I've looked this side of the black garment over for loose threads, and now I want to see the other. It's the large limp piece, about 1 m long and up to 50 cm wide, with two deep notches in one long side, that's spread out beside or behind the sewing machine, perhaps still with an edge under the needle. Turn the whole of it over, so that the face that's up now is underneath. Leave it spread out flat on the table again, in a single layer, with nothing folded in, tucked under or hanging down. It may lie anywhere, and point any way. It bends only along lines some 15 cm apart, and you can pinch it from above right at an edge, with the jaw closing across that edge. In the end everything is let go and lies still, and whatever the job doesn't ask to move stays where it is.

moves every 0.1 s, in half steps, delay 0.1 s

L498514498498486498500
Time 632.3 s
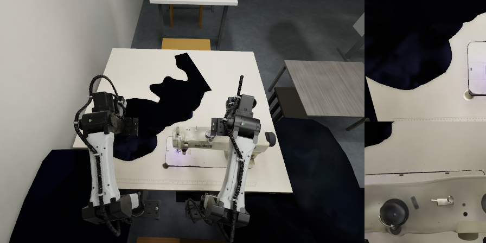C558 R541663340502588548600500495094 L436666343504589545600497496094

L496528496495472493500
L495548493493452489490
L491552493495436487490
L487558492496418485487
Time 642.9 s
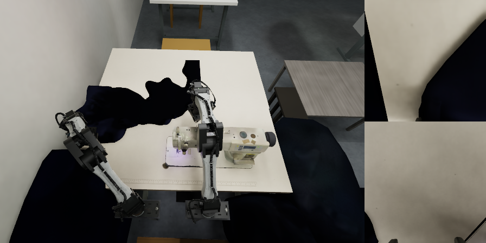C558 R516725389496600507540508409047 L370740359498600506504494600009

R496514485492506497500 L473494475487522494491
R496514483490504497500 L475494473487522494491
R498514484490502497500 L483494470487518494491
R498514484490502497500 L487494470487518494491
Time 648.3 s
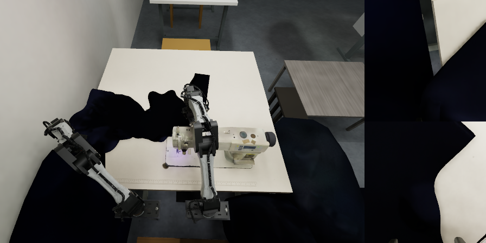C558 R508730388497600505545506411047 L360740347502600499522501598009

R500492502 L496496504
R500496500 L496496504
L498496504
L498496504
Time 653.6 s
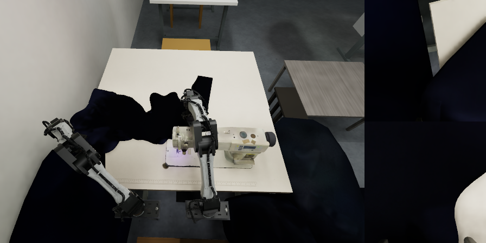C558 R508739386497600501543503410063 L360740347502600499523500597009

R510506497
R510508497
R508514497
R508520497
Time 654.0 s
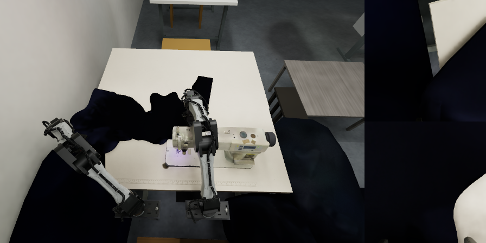C558 R509739385497600501543502410063 L360740347502600499523500597009

R506524499
R506522501
R506518503502498498460
R508518503502498498460
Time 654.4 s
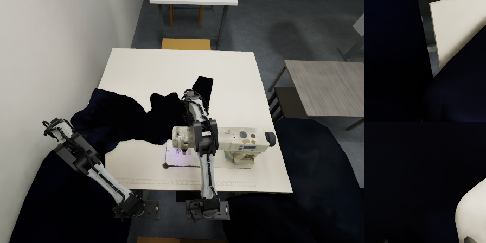C558 R509740384497600500543501410054 L360740347502600499522500598009

R503518508504498500460
R491518507504498502476
R481518508504496504486
R479518504504496504500
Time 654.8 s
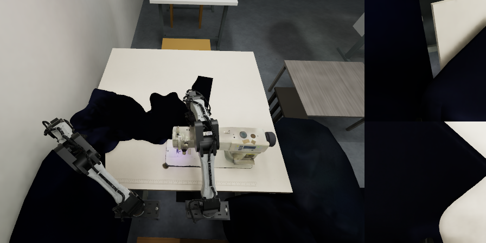C558 R513740385500600500542500409000 L359740347501600499521501598009

R483516504
R485514504
R485514504
R485512504
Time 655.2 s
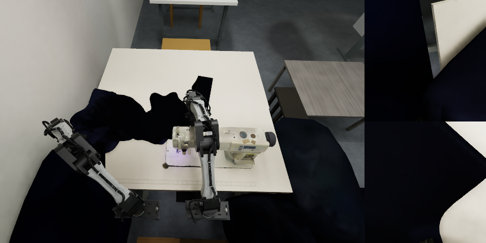C558 R513740385500600500542500409000 L359740347501600499521501598009

R485512504
R485512504
R485512504
R485512504
R485512504
R485512504
R485512504
R485512504
R485512504
R485512504
R485512504
R492492485515504510519
R498472464526508515519
R496472469524506515540
R489476493516504514529
R490478519513504512517
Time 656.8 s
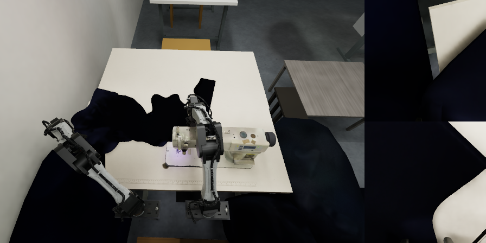C558 R513739378497600507542507410037 L359740347501600499523501597009

R494480513509504507500
R495480511507506507500 L504502500
R495478511507506507500
R495478511507504507500
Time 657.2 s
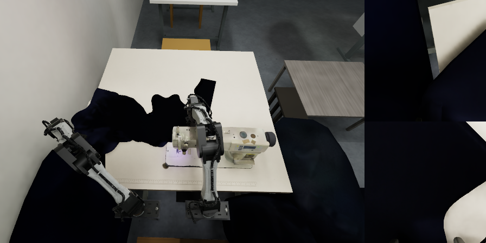C558 R512739379496600508541509409046 L359740347501600499523501597009

R495488507507504505500
R493496505507502505500
R494502501506500503500
R494506501
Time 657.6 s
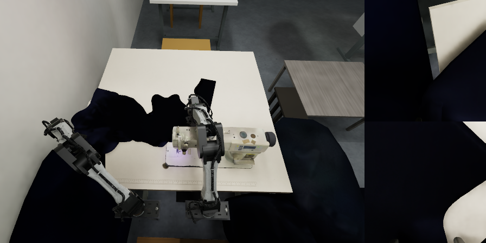C558 R513739379494599510540512409046 L359740347501600499522501597009

R494510501
R494516501
R494522501
R494520501500500502460
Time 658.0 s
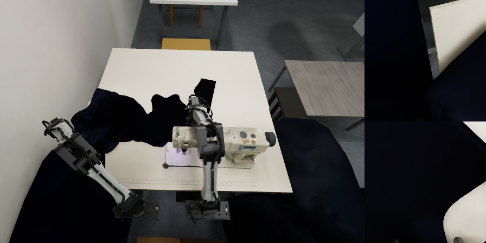C558 R513739379494599512540513409046 L359740347501600499522501598009

R496520500500500502460
R492518499500500502473
R488518501 L504500496
R488518501 L504500496
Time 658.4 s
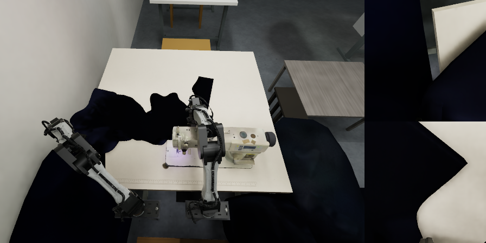C558 R513740378494599512539513409000 L359740347500600499519501598009

R488516501 L502500496
R490516501 L502500496
R494514501 L504500498
R494514501
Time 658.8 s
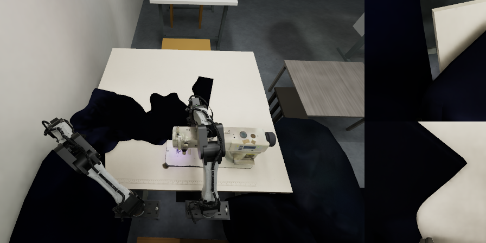C558 R513740379494599512539514409000 L359740347500600499519501598009

R494514499
R496514500
R496514500
R496514500
R496514500
R496514500
R496514500
R496514500
R496514500
R496514498
R496514498
R498492500
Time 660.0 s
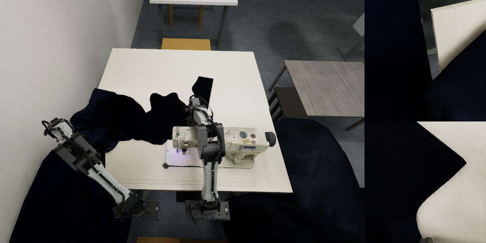C558 R513740379494599513538514409000 L359740347500600500520500598009

R498472500
R489472505496500500538
R479472510494500497538
R479478506494500497540
R489486493490500497521
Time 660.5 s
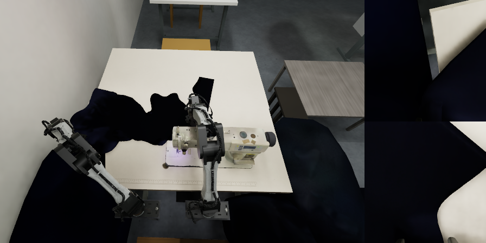C558 R511738381493599514538516409040 L359740347500600500521500598009

R499486490492500497513
R503486490492500497500
R501486488492498497500
R501486488492498497500
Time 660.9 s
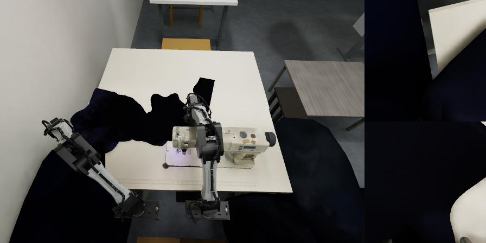C558 R510738382493599514538515409057 L359739347500600500522500598009

R501488488492498497500
R501500490494498497500
R501512492
R500518496
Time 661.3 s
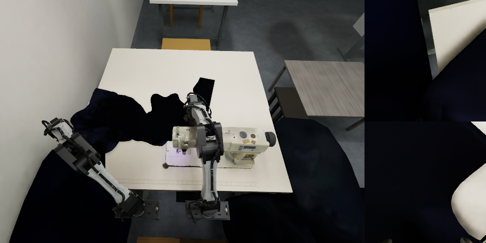C558 R510737380493599510538512408057 L359739347500600500522500598009

R500520500
R500524500
R500526500
R500530502
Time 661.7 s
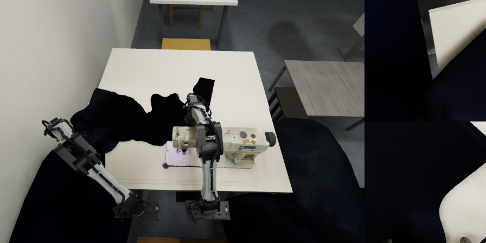C558 R510739379493599509538510408057 L359739347500600500522500598009

R500526504504498498460
R500524504504498498460
R497522506504498498461
R495520507506498501482
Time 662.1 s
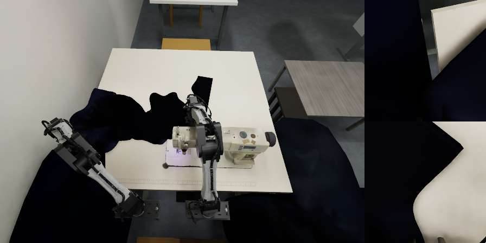C558 R511740379495600507538509408012 L359739347500600500520501598009

R493520509506498503495
R493518507506498503500
R493516507
R493514507
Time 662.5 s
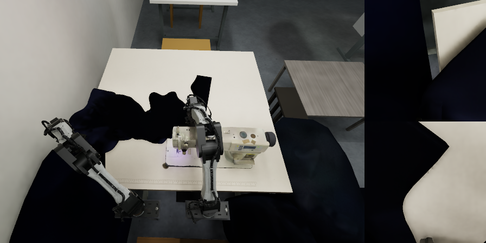C558 R511740379495600508538509408000 L359739347500600500519501598009

R493514507
R493514507
R493512507
R493512507
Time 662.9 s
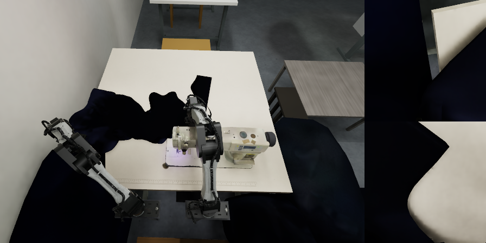C558 R511740379495600508538509408000 L359739347500600500519501598009

R493512507
R493512507
R493512507
R493512507
R493512507
R493512507
R493512507
R493512507
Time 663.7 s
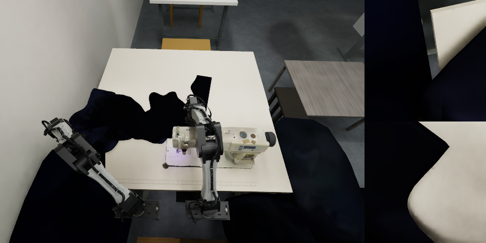C558 R511740379495600508538509408000 L359739347500600500520500598009

R493512507
R497486508504498502514
R499458510504496502514
R499460508504496502540
R500466504502496500540
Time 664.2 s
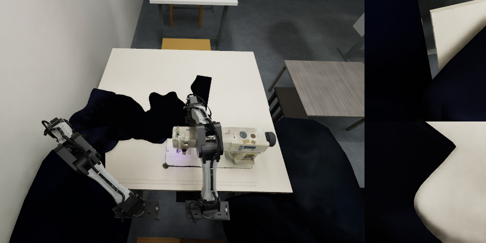C558 R511739380495599509538511408020 L359739347500600500521500598009

R500470504502496500540
R504472502502496500521
R506474501502496500509
R506476499
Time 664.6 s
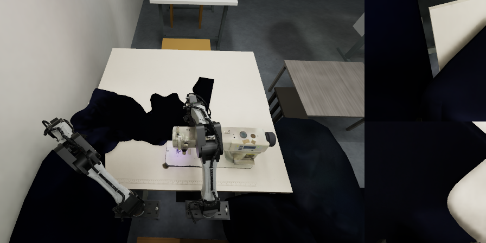C558 R510739380494599510538512408066 L359739347500600499523501597009

R506476499
R506476499
R504490500
R504500502
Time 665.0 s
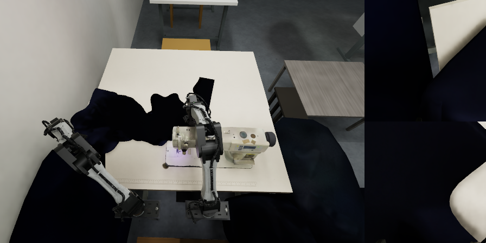C558 R510738380494599509540511409067 L359739347501600499523501597009

R504506504
R504512504
R502512504
R502518504
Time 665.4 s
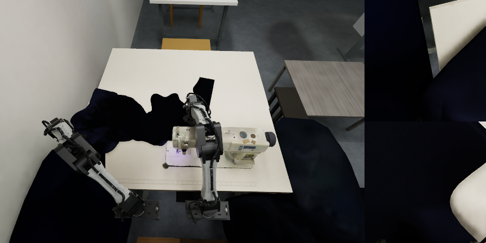C558 R510738380494599509541511409067 L359739347501600499522501597009

R504524504
R504530504
R502530504
R502528504
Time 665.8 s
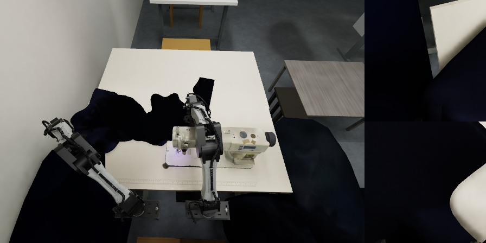C558 R510739380494599509541511409067 L359739347501600499522501598009

R504526504
R504526504
R502524504
R502524504
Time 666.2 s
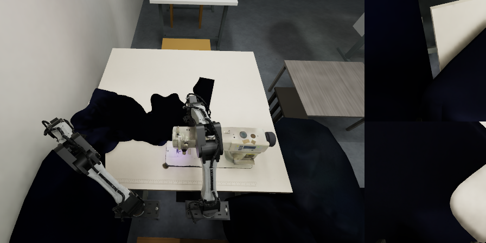C558 R510739380494599509541511409067 L359739347501600499521501598009

R504522504
R504520502
R502520502
R502520502
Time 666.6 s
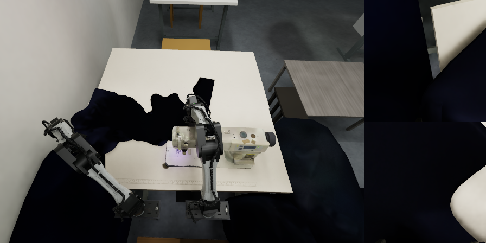C558 R510739380494599510541511410067 L359739347501600499521501598009

R502518502
R502518502
R502518502
R502518502
R502518500
R502518500
R502518502
R502518502
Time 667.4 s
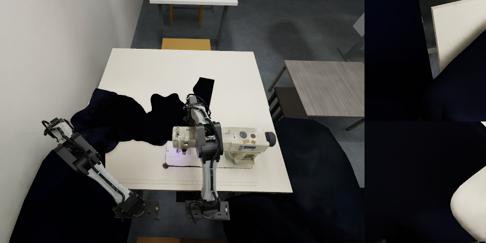C558 R510740380494599510541512410067 L359739347501600499521501598009

R502518502
R502494502
R503470506
R503442506
R503418510
R503426508
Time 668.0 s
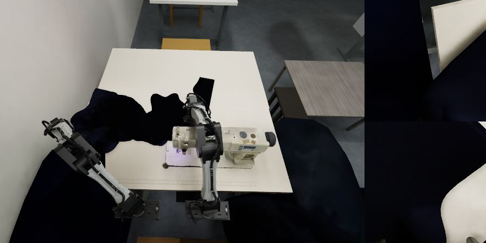C558 R510737380494599510541512410067 L359739347501600499521501598009

R502444502
R502462496
R502466498
R502466504
